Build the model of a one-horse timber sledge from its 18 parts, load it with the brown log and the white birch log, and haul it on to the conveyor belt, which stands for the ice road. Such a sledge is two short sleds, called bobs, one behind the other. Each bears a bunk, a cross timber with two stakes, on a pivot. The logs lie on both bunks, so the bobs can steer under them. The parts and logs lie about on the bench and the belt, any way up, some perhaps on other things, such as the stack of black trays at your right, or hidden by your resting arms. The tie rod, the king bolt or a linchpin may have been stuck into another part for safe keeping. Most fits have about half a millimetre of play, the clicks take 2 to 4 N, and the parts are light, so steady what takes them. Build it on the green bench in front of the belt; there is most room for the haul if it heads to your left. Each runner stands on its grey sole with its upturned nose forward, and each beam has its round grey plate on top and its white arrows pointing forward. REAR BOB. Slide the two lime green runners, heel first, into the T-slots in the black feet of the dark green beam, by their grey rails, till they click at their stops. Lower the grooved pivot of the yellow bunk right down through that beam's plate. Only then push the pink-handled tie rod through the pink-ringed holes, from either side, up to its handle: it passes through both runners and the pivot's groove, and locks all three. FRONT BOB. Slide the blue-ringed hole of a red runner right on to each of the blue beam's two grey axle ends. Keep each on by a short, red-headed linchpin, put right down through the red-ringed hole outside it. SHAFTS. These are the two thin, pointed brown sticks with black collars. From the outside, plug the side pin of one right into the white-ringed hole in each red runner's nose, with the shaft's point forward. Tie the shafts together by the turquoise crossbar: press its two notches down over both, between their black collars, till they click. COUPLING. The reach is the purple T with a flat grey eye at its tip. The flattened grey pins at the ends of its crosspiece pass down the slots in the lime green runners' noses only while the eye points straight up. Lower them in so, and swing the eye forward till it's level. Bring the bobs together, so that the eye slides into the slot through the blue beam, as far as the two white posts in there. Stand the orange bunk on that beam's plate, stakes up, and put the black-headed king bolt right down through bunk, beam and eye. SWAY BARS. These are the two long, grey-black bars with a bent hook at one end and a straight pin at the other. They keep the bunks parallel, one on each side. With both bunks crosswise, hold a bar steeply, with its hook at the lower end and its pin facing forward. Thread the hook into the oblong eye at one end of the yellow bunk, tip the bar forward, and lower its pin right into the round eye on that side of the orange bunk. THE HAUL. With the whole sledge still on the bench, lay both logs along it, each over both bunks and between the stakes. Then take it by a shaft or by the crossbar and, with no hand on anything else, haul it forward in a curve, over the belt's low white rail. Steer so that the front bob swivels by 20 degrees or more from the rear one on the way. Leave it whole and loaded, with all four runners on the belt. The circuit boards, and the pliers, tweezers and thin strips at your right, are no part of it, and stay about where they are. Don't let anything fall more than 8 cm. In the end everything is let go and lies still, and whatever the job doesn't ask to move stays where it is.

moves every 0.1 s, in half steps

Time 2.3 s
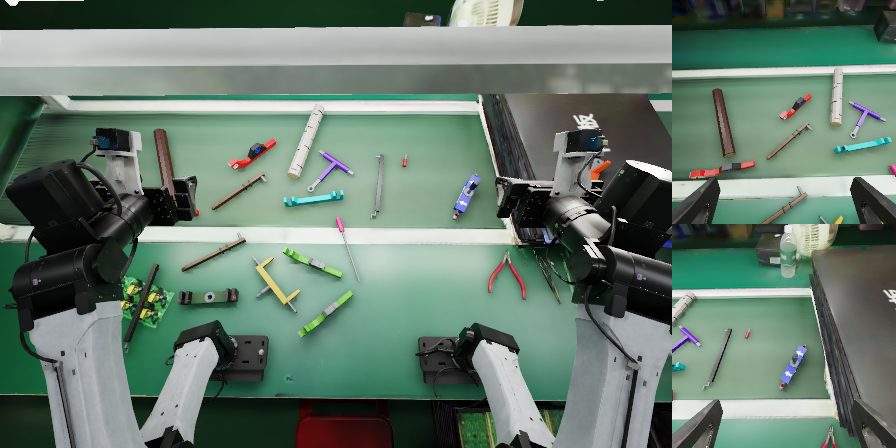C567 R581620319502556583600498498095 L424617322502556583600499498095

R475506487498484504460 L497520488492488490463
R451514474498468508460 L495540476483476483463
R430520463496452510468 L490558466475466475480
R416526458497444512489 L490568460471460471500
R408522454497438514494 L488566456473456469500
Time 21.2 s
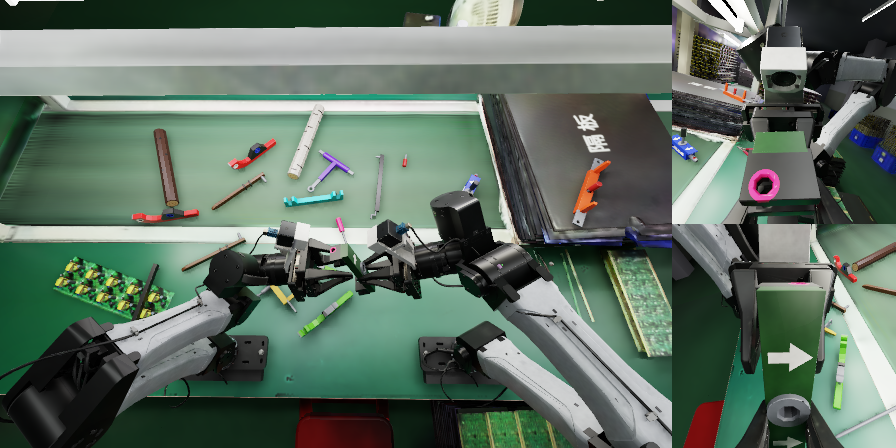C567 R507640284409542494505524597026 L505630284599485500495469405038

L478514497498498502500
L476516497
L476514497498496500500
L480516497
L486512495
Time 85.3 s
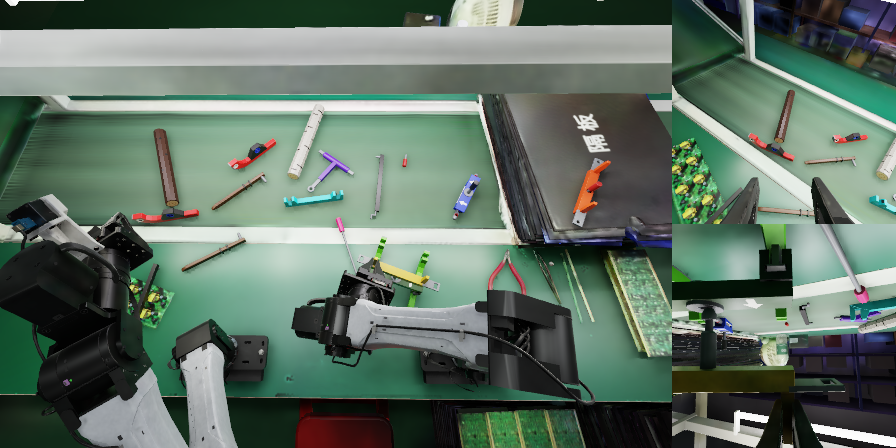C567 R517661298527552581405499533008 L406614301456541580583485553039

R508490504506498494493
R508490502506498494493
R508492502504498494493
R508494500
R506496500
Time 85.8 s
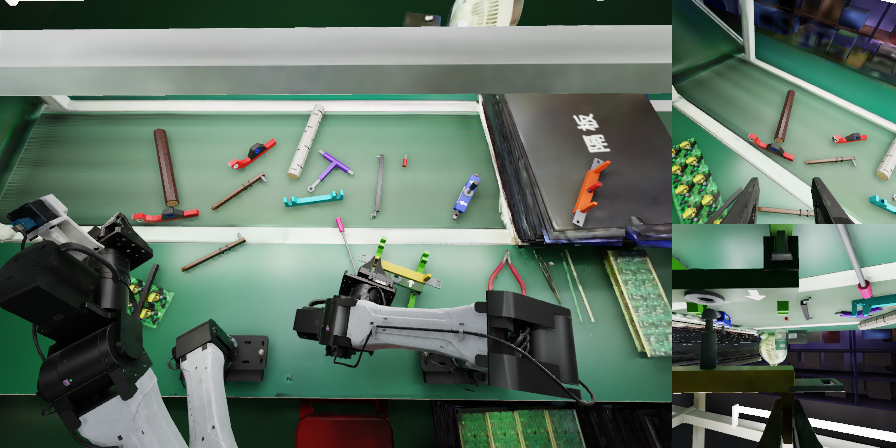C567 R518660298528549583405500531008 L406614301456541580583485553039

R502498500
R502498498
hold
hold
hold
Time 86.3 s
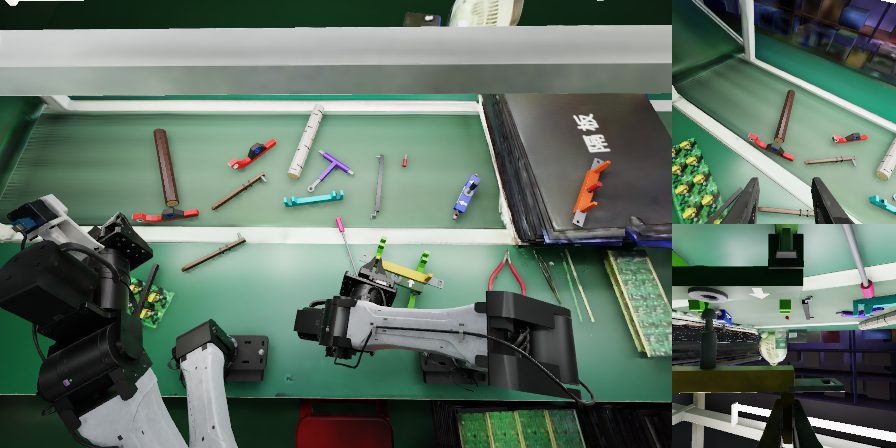C567 R518660298528548583405501531008 L406614301456541580583485553039

hold
R500504500
R500510500
R498514500
R496514500
R494516502
R494518502
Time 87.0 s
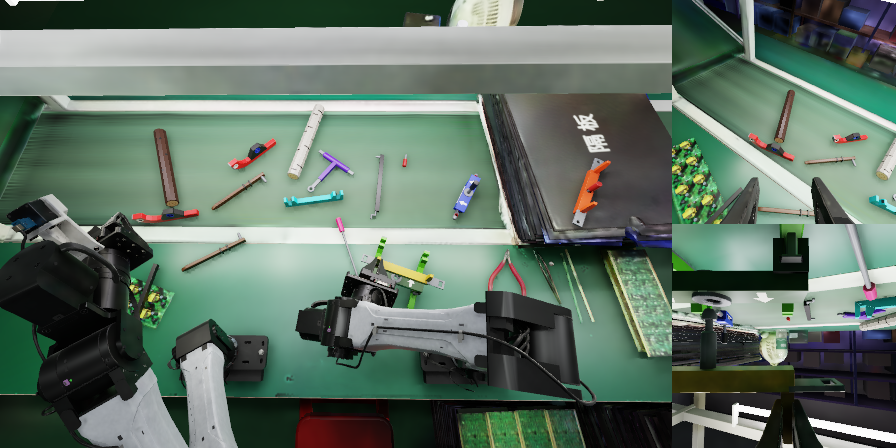C567 R519661298528548583405502531008 L406614301456541580583485553039

R494518502
R494520500
R496518500
R496516500
R494512500
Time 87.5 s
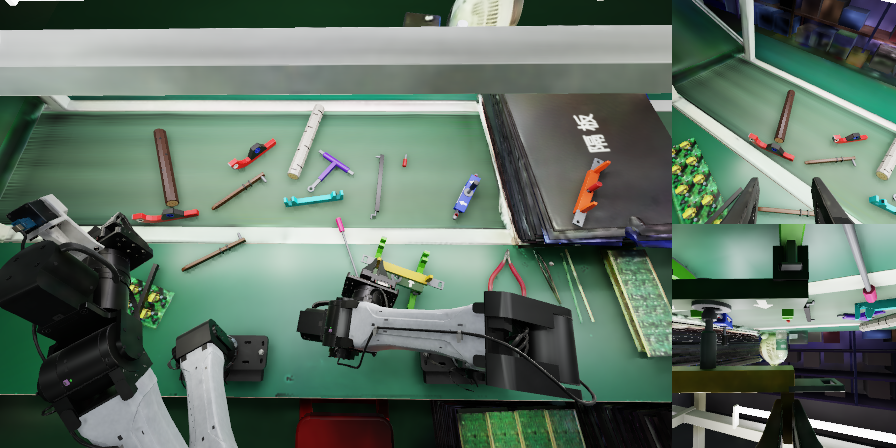C567 R519662298528548583405501531008 L406614301456541580583485553039

R494512502
R494512502
R494512500
R498508500
R500504500
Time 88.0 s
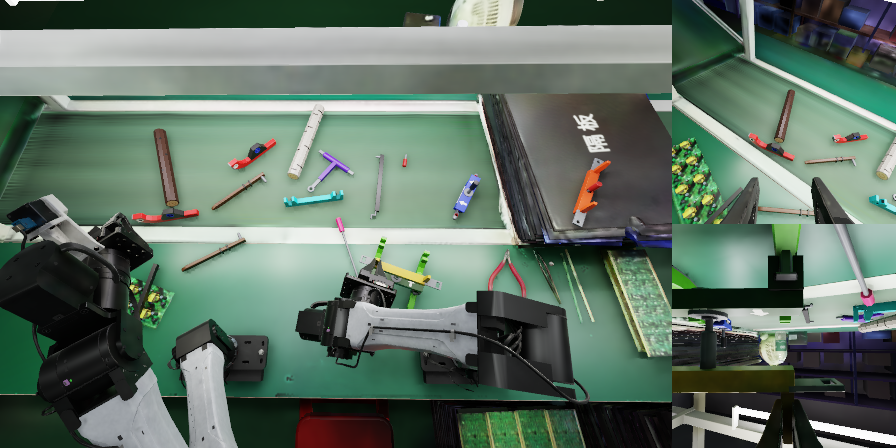C567 R519663298528548583405501531008 L406614301456541580583485553039

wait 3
R498510500
R496520502500500504493
R496528502
R496530502
R494530500
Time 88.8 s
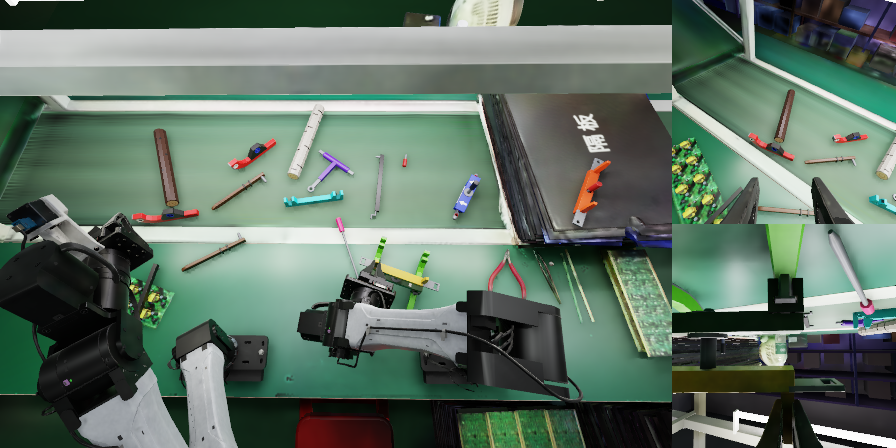C567 R519667298527549583405500531008 L406614301456541580583485553039

R494528500498500502493
R494520500
R496518500
R498518498
R498520498496502502493
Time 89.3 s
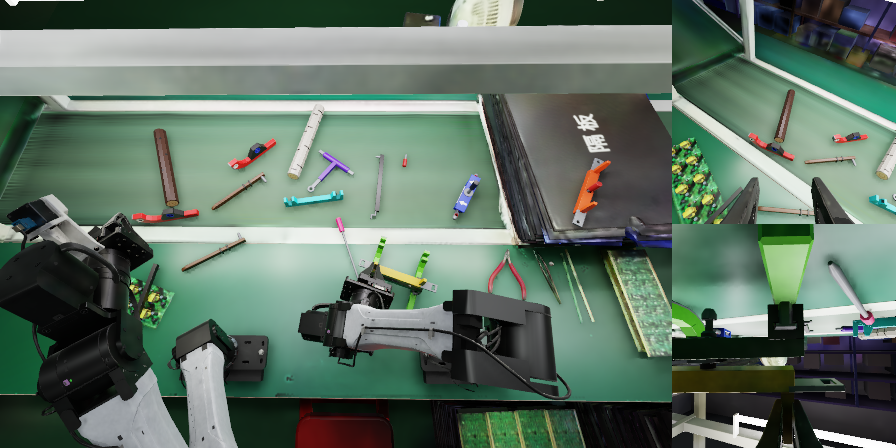C567 R518671298527549583405499531008 L406614301456541580583485553039

R500518498
R500512498
R500508498498500500493
R500506500
R500502500500500498493
hold
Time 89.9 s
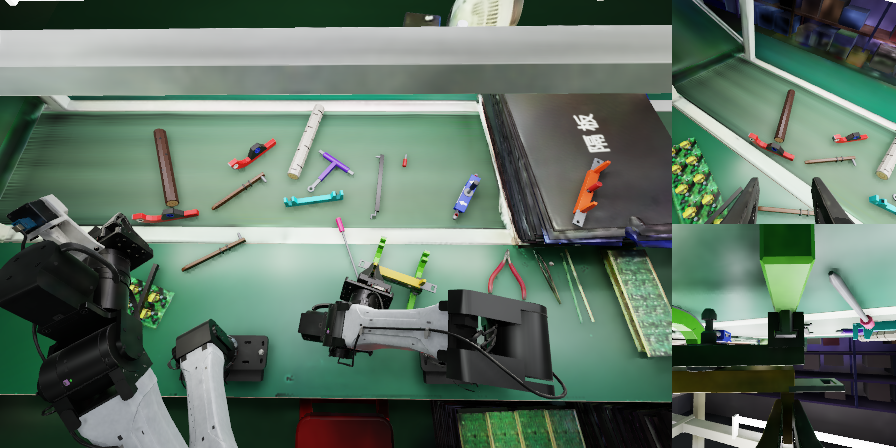C567 R518672298527549583405500531008 L406614301456541580583485553039

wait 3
R510500498498502496516
R518498495498504494516
R511484483498504494513
R505472474
R489462468498500500500
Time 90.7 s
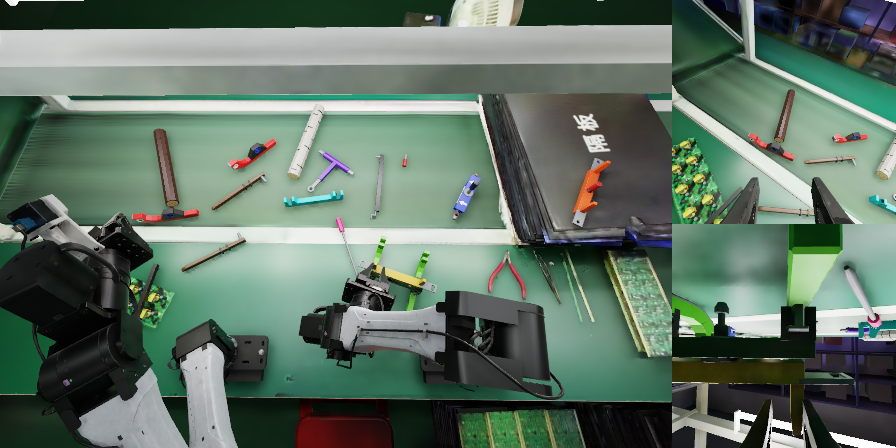C567 R519670296529548583405502532023 L406614301456541580583485553039

R476458465498498504500
R485468477
R497480486
R508488494
R506492496
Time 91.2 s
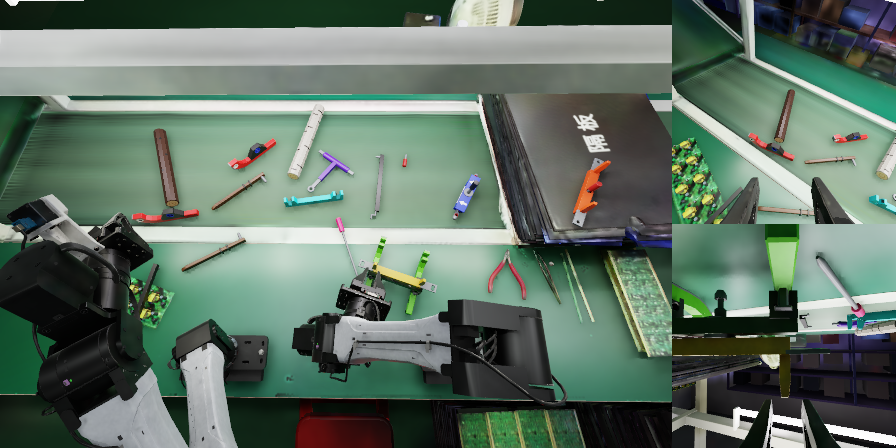C567 R516667293527548583405500531023 L406614301456541580583485553039

R504492496
R502494496
R500494496
R498494498
R498494498
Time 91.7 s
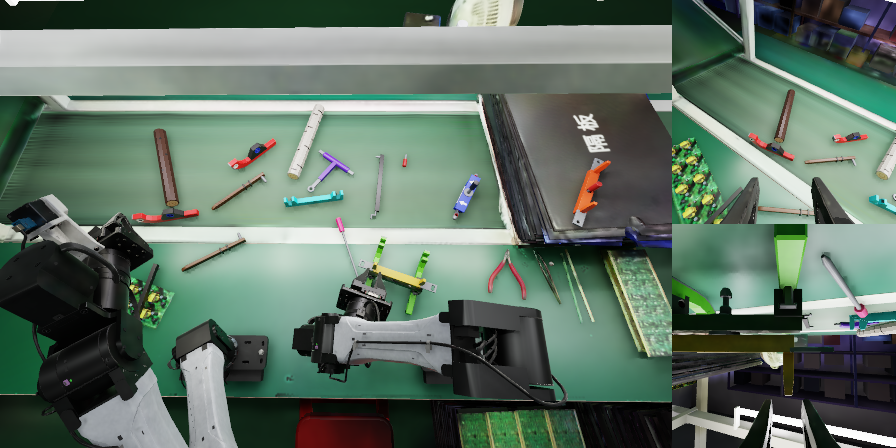C567 R517666293528549582405502532023 L406614301456541580583485553039

R498496500
hold
hold
R513492511501512512523 L528498499494514504519
R527486523501528520523 L556494498490528510519
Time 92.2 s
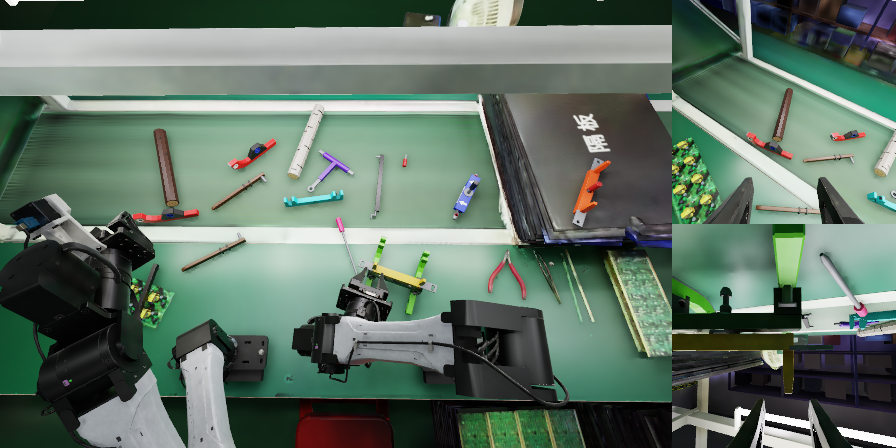C567 R517666293529550582406500533039 L409615301460542581586486550052

R539482530503540528513 L576490493487538515510
R546482534503546530500 L575482487487538519500
R545484532503546530500 L569480483485534521500
R543484530501544530500 L563486481483532523500
R541484530501544530500 L557490483483528523500
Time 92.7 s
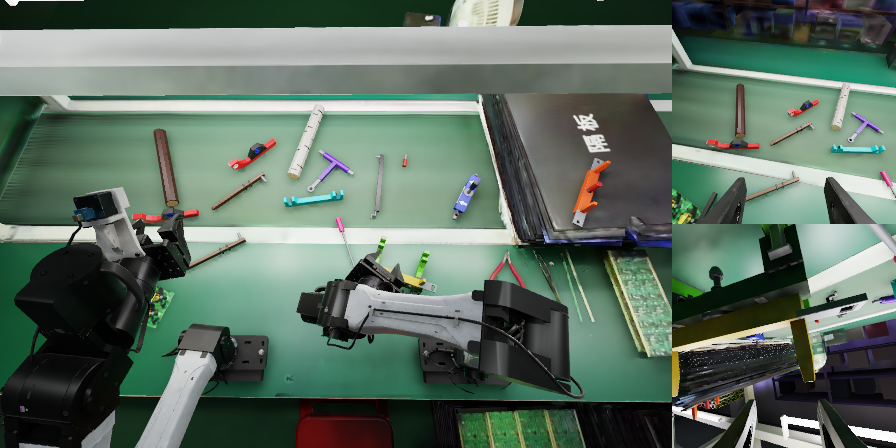C567 R526662300541555573421482558046 L430612300489546588599497513057

R539484530501544530500 L545496486481520523500
R539484530501544530500 L544498490481518523500
R537486530501544530500 L540494492483516523500
R537486530503542530500 L540492492485516523500
R535486530503542530500 L544490494487520523500
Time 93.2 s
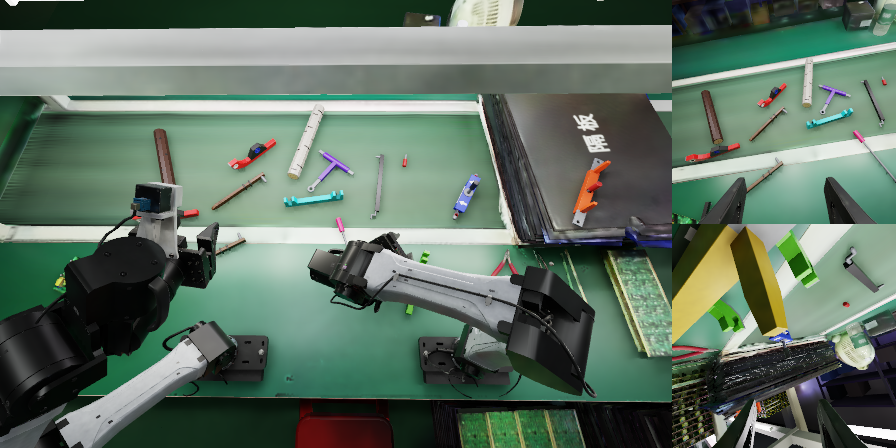C567 R535658306550563560445469578046 L446611298507555583598510486057

R535486530503542530500 L552490494487526523500
R533486533501544532500 L556492496487528523500
R533486533503542532500 L562494495487532521500
R531488533504542534500 L568496493485536521500
R529490533504542534500 L574504491485542521500
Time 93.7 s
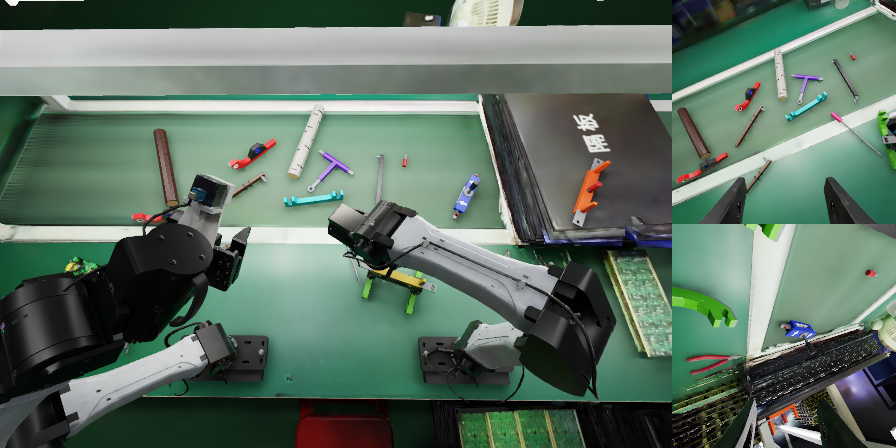C567 R543654312553571546476460589046 L459610297517563575591519463057

R528492535504542534500 L580508490485546521500
R526496535506544534500 L582522488485548521500
R526500535506542534500 L586528490485548519500
R524504535506542534500 L588536490487548517500
R522506537506540534500 L588540492487548515500
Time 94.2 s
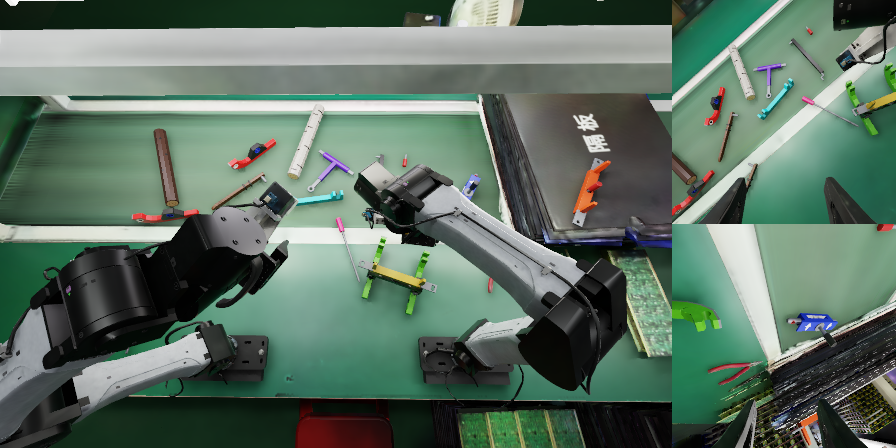C567 R552653317550580533509458590046 L474616295527574561574524437057

R509508532505530528500 L570532495490538508500
R508512534507528526500 L566542495490536508500
R508516536507530526500 L568550495490536508500
R508516538507528524500 L562548495492534508500
R510516542507532526500 L568550495492536508500
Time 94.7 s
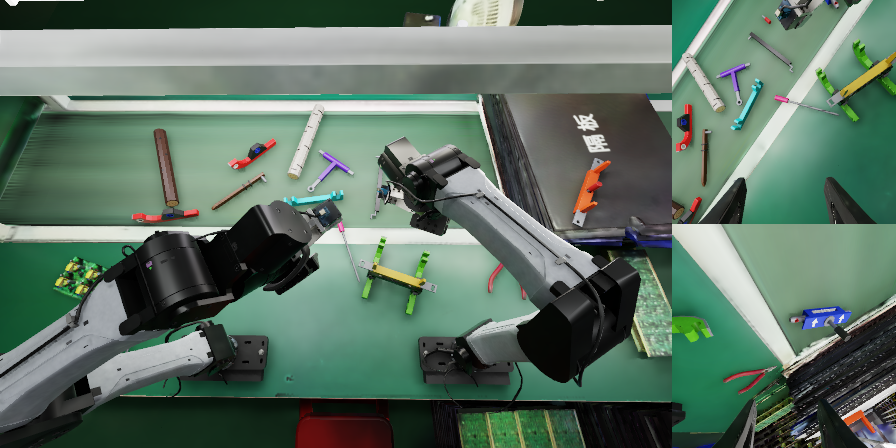C567 R557653321545586524531459586046 L486626294532581548557524422057

R510518544507532526500 L572554495492538508500
R510518542507530526500 L568550495492534506500
R510518542507530526500 L570554495490536508500
R510518544507532526500 L572556495490538508500
R508516544507530524500 L566552495490534506500
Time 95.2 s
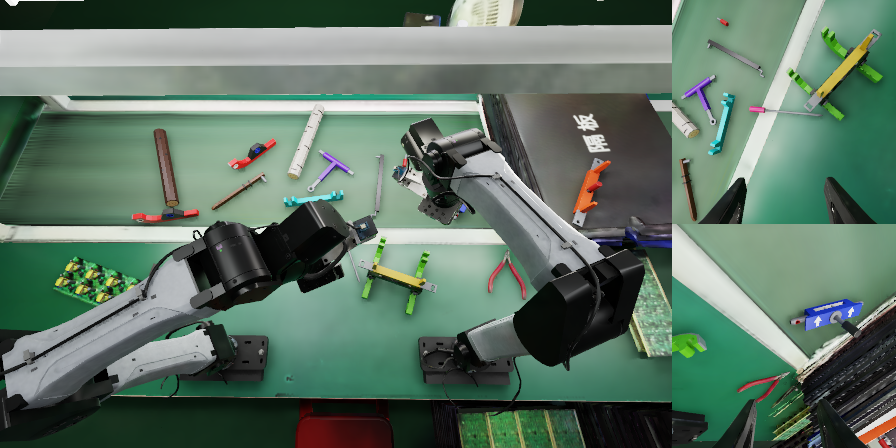C567 R561655324538591517553464577046 L497637294534587536539522410057

R512518546507530526500 L568558493490536508500
R512518544507532526500 L570556493490538506500
R512516544509530524500 L566552493490536506500
R512518546509530524500 L568556491490536506500
R514518545509532526500 L570556491490538506500
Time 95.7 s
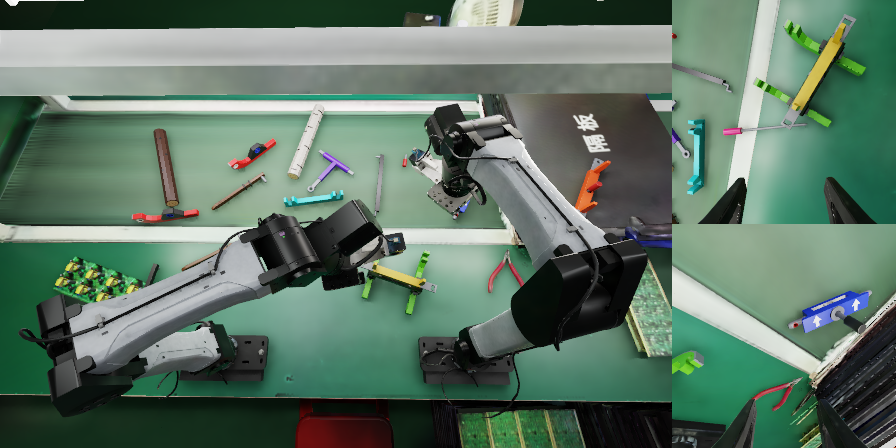C567 R566656328529595511570471565046 L508649292533592523518517403057

R514516545509530524500 L566548491490536506500
R514516547509532524500 L570546495490536506500
R514516549509532526500 L574542495490538504500
R514516547509530524500 L570536495490536502500
R516518547507532524500 L568546491488538505500
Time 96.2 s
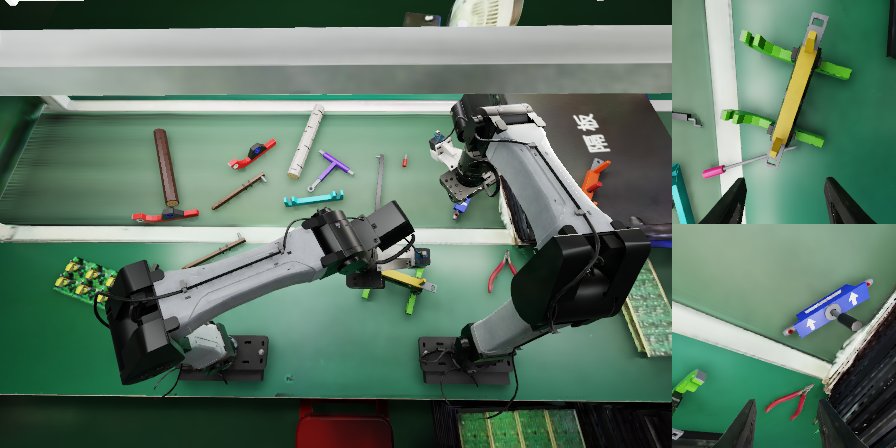C567 R570658332519598507585480549046 L519661291529595510497511401057

R514516547507530524500 L566546491488536505500
R514516547509530524500 L564544489488534505500
R510516538507522518500 L546530490492526502500
R508514534507518514500 L536524490492522502500
R508512536507514512500 L532518493492520502500
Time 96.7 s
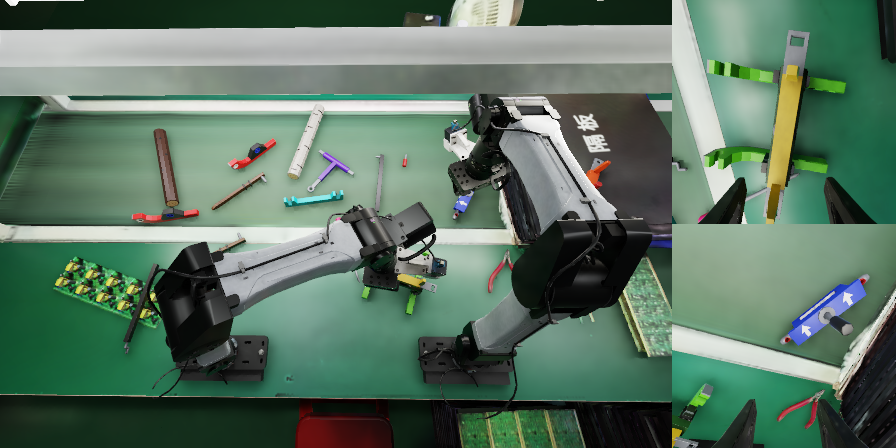C567 R573659336512599506592487536046 L528668291527596501482506402057

R514514535506514510500 L534520492492520502500
R516514533506512508500 L524526489490518506500
R513514529506510508500 L515524487490516506500
R509512530508510508500 L513520487490514506500
R509512532508510508500 L514518489490512506500
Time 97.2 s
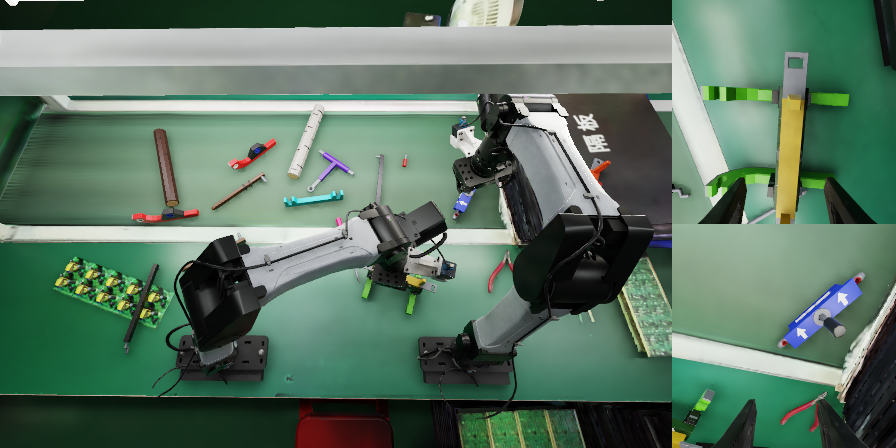C567 R575659337509599506595490531046 L532672291526597498474505404057

R509512532506510506500 L511518487490512506500
R511512532506508506500 L511520487490512506500
R509512530506508506500 L505518488490510506500
R507512526506506504500 L503514488492508504500
R505512526506504504500 L499510488492506504500
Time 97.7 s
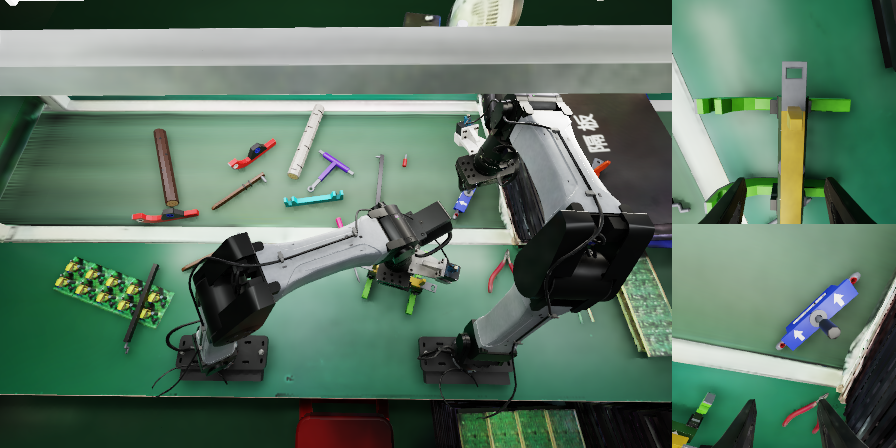C567 R576659338507600506596491528046 L534673291525597495470503405057

R503512526506504504500 L497508488492504504500
R503512526506504504500 L498508490492504504500
R505512526506504502500 L498508490492504504500
R505510522506502502500 L500506492494502504500
R503504516 L498506494
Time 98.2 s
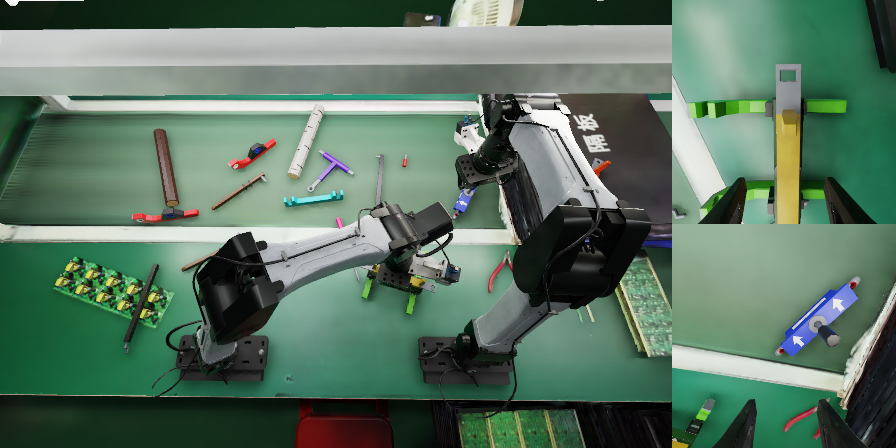C567 R576661340507600507596492526046 L535674290524597493468501405057

R500500510 L498502496
R500500506
hold
hold
hold
hold
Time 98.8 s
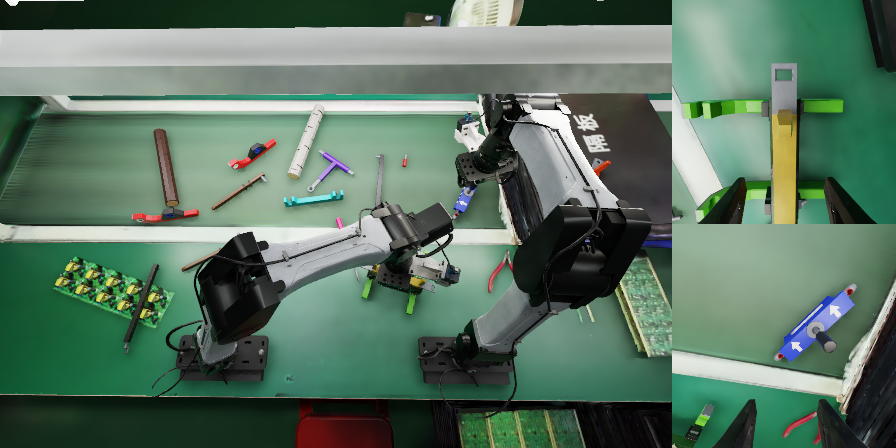C567 R576661341506599509596492526046 L534674289523597492468500405057

L510516504502500498488
L516528503502500496488
L516536503502500496493
L512540501
L504538500
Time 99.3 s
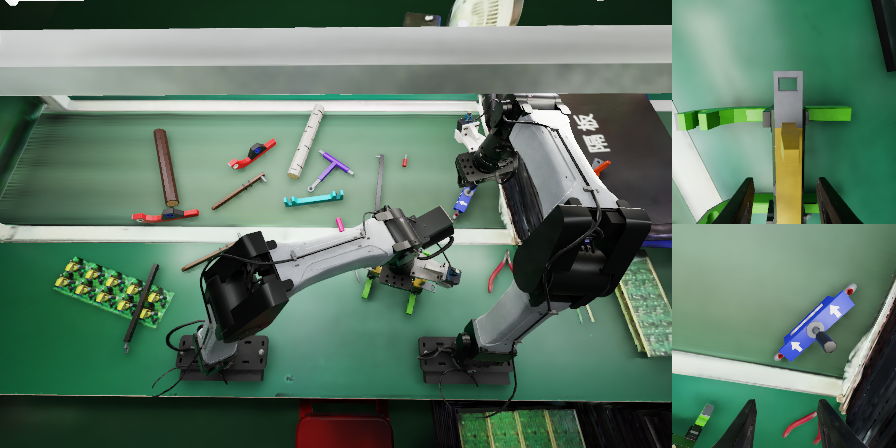C567 R577661341506599509596492526046 L536678290524597492468501405046

L502536500
L500532498500500502500
L500530498
L498526498
L496524498
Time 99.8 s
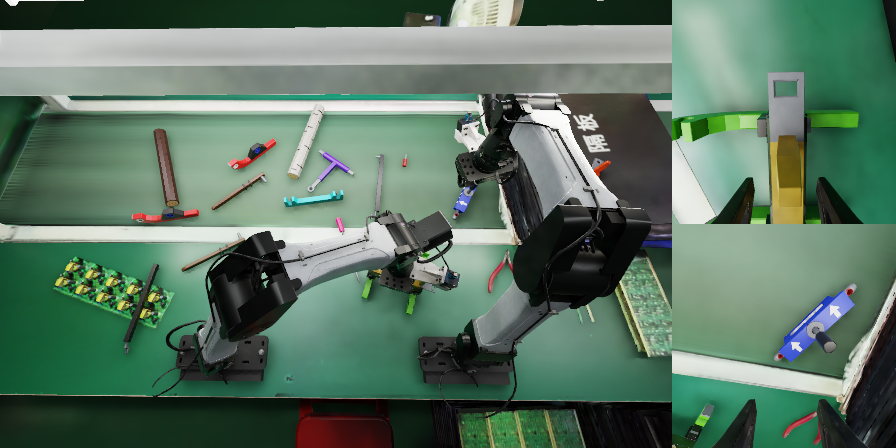C567 R577661341506599509596492526046 L537682289523597492467500406046

L494526498
L494524498
L496520500
L496516500
L496514500
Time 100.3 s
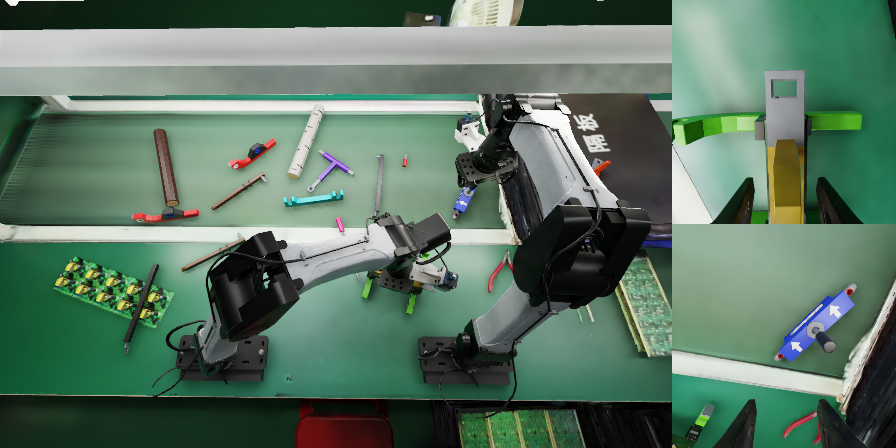C567 R577661341506599509596492526046 L537683289524597492467500406046

L494516500
L494514498
L494512500
L498506502
hold
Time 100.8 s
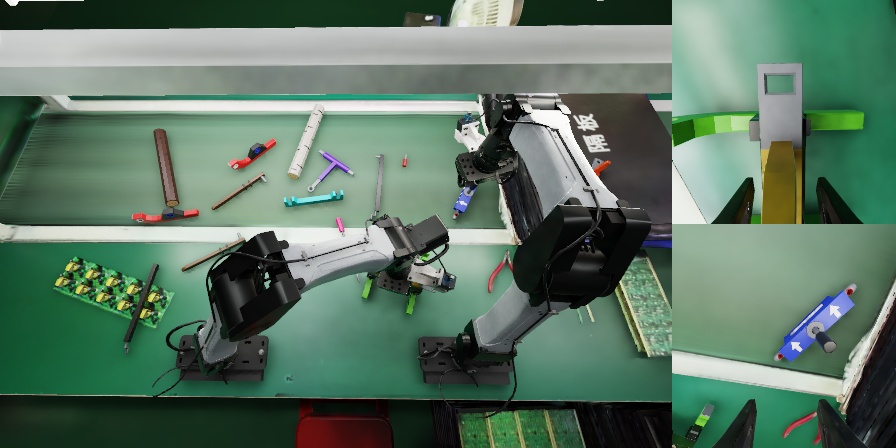C567 R577661341506599509596492526046 L536685289523597492467500406046

hold
hold
hold
L498502500500498502460
L498502500500498502460
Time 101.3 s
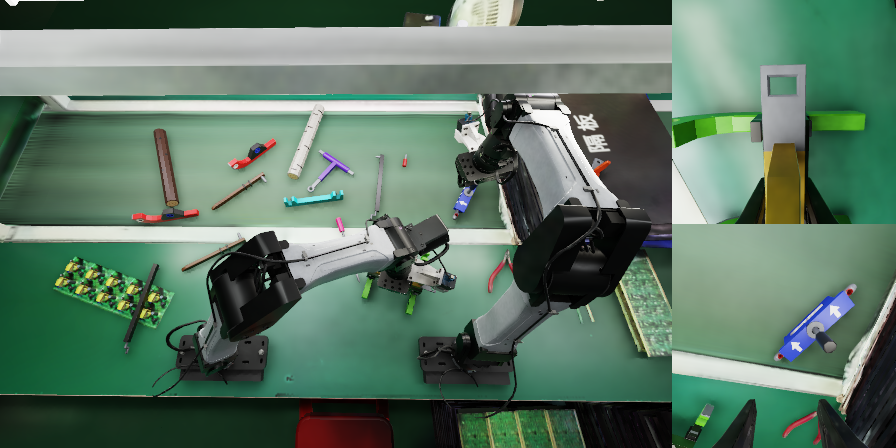C567 R577661341506599509596492526046 L536685289524597492467500406026

L498502500500498502474
L498500500500500502475
L498500500498500502475
hold
hold
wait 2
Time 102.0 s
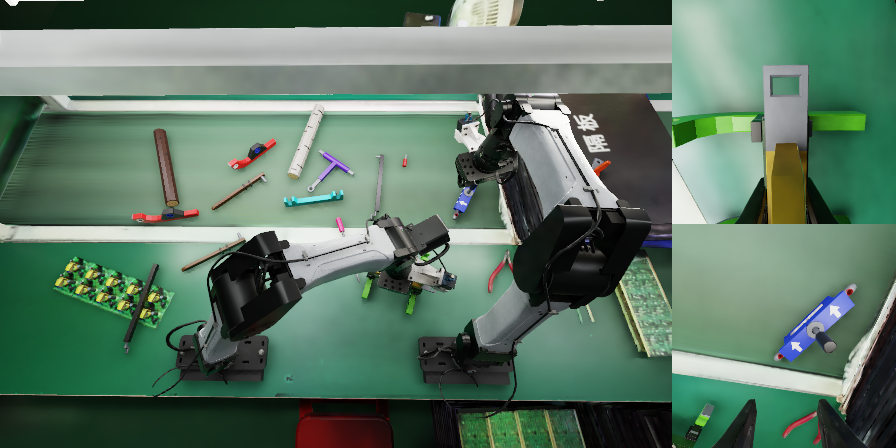C567 R577661341506599509596492526046 L536685289523597492467500405026

hold
hold
hold
R472508495498502500500 L494484502498496500490
R442516493496506500500 L488466503498490500490
R419524488494508500500 L482450501496486500490
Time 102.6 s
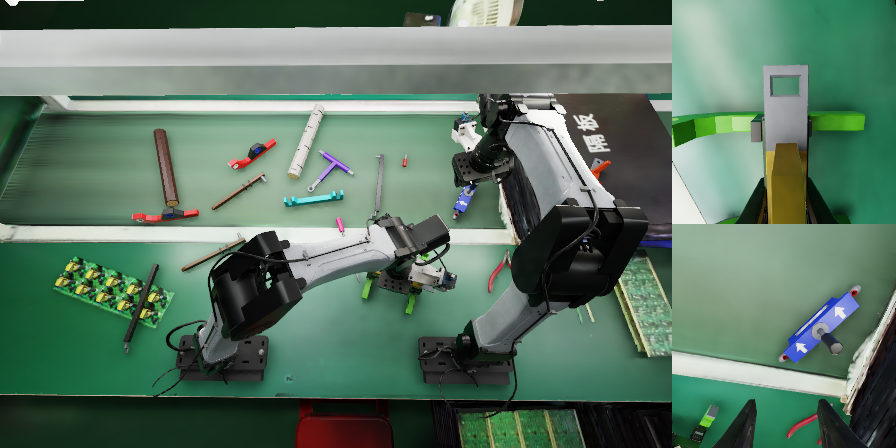C567 R572661341506599509596492526046 L536685289522597491469499405026

R429526485492508500500 L484450499496488500490
R433532481490508500500 L464438504496482498490
R433534481490508500500 L444428508496476496490
R421536477488506501500 L428418511496472494490
R435530479490504500500 L444424508498476490490
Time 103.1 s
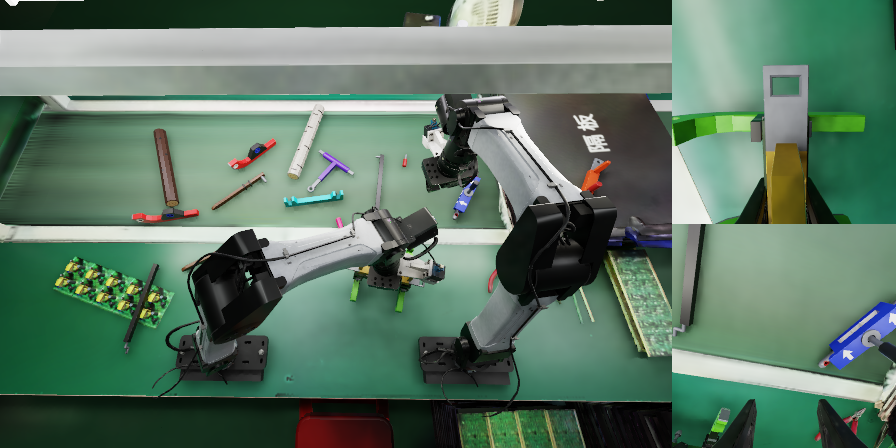C567 R557665340505600505596494527046 L527680290519598490481494402026

R435530479490506500500 L450428506497476488490
R433530479492506500500 L446436504496476490490
R421534477490506498500 L436436505496472490490
R433528481492504498500 L452440506498478490490
R433526481492504500500 L452440504497478488490
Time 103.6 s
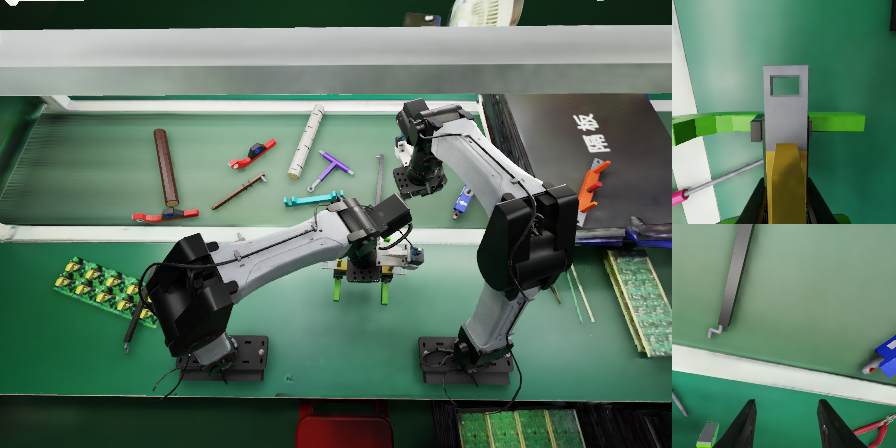C567 R543670336506600499596495528046 L516673292520598492496492400026

R431520487494504500500 L450444502495476488490
R417520486494504500500 L438446505495472488490
R433516487494504500500 L454448504497478488490
R433518479492504500500 L454452504497478488490
R433518479490504500500 L450460500495478488490
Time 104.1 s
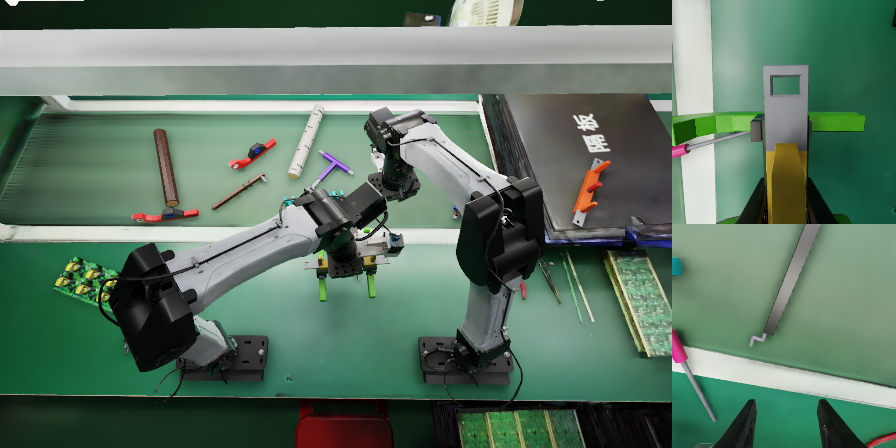C567 R530674335505600496596496529046 L506668294523597492511490401026

R421522477490504498500 L436462503495472488490
R439518479490502498500 L454462502499480488490
R437520473488502499500 L456464502499480488490
R437518473488504497500 L450472502497478488490
R423522473488504497500 L436478505497472488490
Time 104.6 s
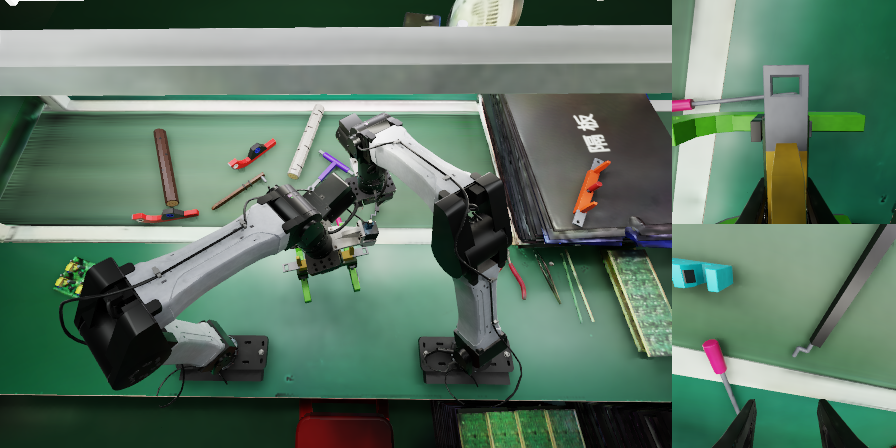C567 R517678334506600492595497530046 L495666296525597493526487404026

R413526474490500496500 L432480507497472488490
R413526474490498498500 L438480505499474488490
R417524482494498498500 L442486503497474488490
R441518485 L458486500500482490490
R469510485494502498500 L450490500500478490490
